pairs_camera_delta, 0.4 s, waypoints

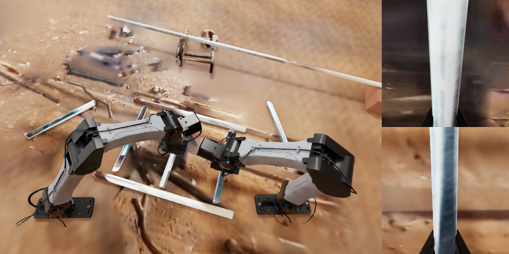R 131 148 872, 6 25 97, 96 24 -12, 22. L -65 94 897, -2 40 92, 96 27 -10, 22. Camera 864, 2 -47 -88

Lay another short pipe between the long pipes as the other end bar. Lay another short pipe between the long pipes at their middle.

R: position x=-1 y=+7 z=+13 rotation rx=+0.3 ry=+0.0 rz=+1.2 grip=+20 | L: position x=+1 y=+3 z=+12 rotation rx=+0.9 ry=+0.2 rz=-0.1 grip=+21
